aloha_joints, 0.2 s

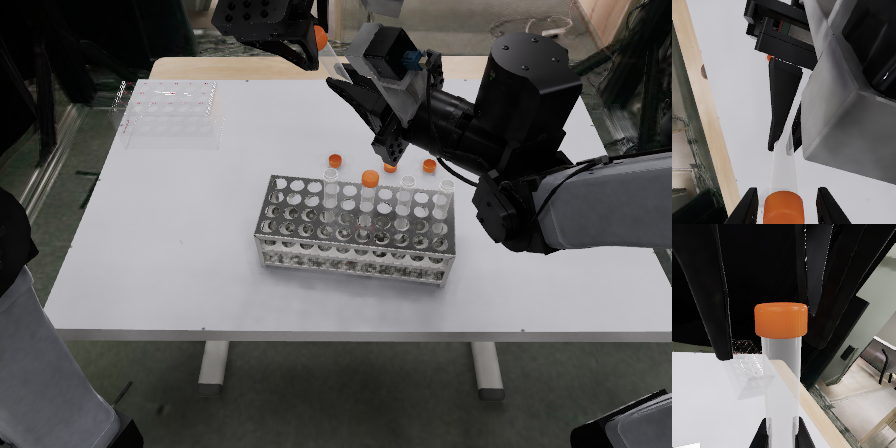R joints 21 86 34 53 -34 -27, 352 9 241, 57 82 1, 73 -51 45, 14. L joints -24 100 115 -81 13 81, 334 37 297, 27 -36 -89, -90 24 -37, 38. Camera -56 14 549, 59 0 -81, 0 -100 0
[-0.426, 1.740, 2.012, -1.419, 0.222, 1.410, 0.40, 0.373, 1.500, 0.591, 0.919, -0.588, -0.472, 0.15]

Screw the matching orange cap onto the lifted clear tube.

[-0.402, 1.711, 1.961, -1.365, 0.293, 1.106, 0.40, 0.374, 1.518, 0.579, 0.927, -0.585, -0.472, 0.00]
